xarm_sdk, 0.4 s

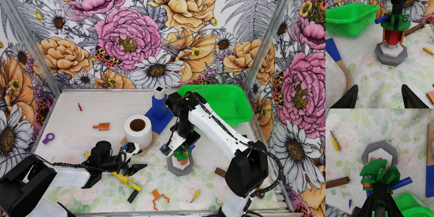R 261 -142 175, -1 1 -100, 75 66 0, 22. L 244 30 89, 31 -89 -34, -94 -33 0, 65. Camera -145 -50 876, 65 -1 -76, -2 -100 0
right.set_servo_cartesian([260.6, -141.5, 174.7, -179.9, -0.7, 131.2])
right.set_gripper_position(199)
left.set_servo_cartesian([244.4, 30.2, 89.1, -179.9, -70.4, -70.9])
left.set_gripper_position(599)

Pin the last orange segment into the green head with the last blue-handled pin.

right.set_servo_cartesian([259.3, -140.9, 174.8, -180.2, -1.5, 131.2])
right.set_gripper_position(462)
left.set_servo_cartesian([244.3, 30.2, 89.1, -180.1, -70.4, -70.9])
left.set_gripper_position(606)
